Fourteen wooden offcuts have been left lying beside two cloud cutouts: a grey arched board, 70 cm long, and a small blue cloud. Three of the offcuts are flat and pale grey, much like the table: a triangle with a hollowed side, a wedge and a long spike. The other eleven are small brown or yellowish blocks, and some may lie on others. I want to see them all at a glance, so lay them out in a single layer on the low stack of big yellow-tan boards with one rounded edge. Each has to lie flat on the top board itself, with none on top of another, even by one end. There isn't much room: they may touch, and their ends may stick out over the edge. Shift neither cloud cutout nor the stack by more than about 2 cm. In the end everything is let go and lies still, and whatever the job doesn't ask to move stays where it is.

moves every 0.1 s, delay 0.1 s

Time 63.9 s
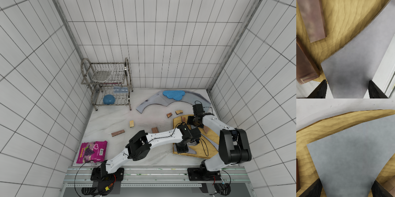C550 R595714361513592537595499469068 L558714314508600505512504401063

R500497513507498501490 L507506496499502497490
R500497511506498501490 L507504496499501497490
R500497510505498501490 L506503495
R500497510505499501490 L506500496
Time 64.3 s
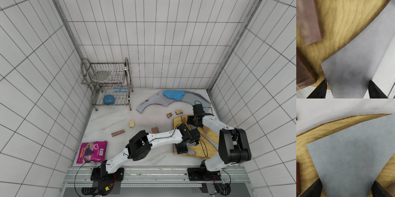C550 R595714361513592538595500469067 L558716315509599505511504401063

R500497510505499501490 L505499495
R500497510505499501490 L504499495
R500497510505499501490 L504499495
R500497510505499501490 L504499496
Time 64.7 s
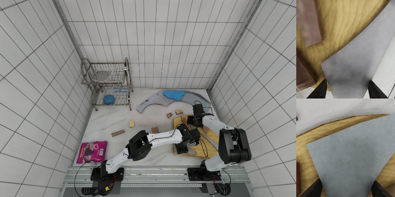C550 R594714361513592538595500469067 L559716315510599505511504401063

R500497510505499501490 L503499496
R500497510505499501490 L502499497
R500497510505499501490 L501499499
R500497510505499501490
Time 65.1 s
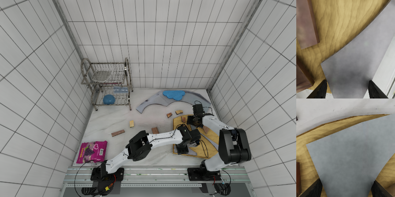C550 R594714361513591538595500469067 L560716313511599504510503401063

R500497510505499501490
R500497510505499501490
R500494509505499501490
R500490510505499501490
R500490510505499501514 L500499501500500500517
R500491510505499501513 L500499501500500500517
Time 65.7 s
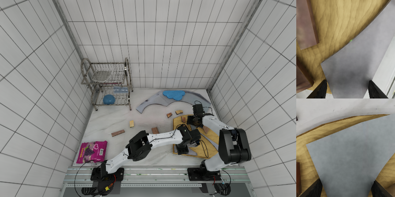C550 R595714362513591538595500469068 L560716313511599503510502401064

R500491510505499501511 L500499501500500500515
R500491509504499501500
R500491509504499501500
R500491509504499501500
R500479510507499501500 L501478501500500498500
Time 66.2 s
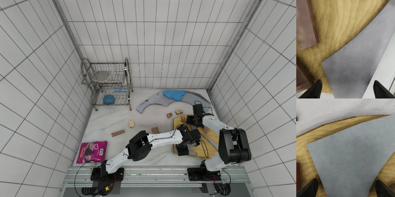C550 R594714362512591539595500469079 L560716313511599503510502401079

R500466511509499501500 L502457501501500496500
R500459510508499500500 L491449501501499495500
R500454509507499500500 L478450501501498495500
R496460509502497501500 L451462502501497495495
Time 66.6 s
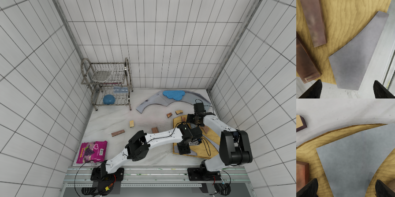C550 R594707365511589544596502471079 L559705313515599504510503401079

R492468508497495501500 L435474505501495494495
R485478514491490502500 L426487510501493492493
R479488519486486502500 L432492514503492488495
R475499521481483502500 L437497514504493486493
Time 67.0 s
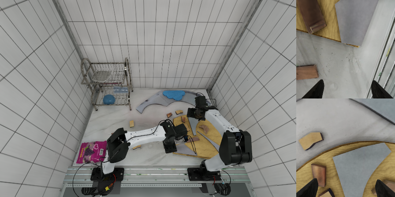C550 R592698373507590543597503476079 L532701313516599504518501402070

R470503520479480501500 L438500513504494486495
R467505519478479501500 L439500513504495486493
R467506518478479500500 L439500513505495487495
R469511514478479499500 L441504511505496488494
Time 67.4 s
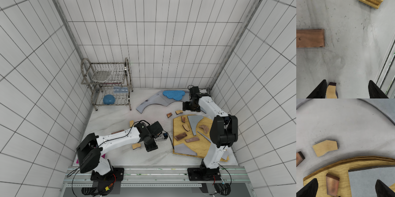C550 R584699386500596527600501494079 L506702316525596509528501404062

R472514510477480498500 L442509510504497490500
R477519503479483498500 L449519508503498491495
R481521498481485498500 L455526506503500492500
R488520488485490499500 L473531503503503493500
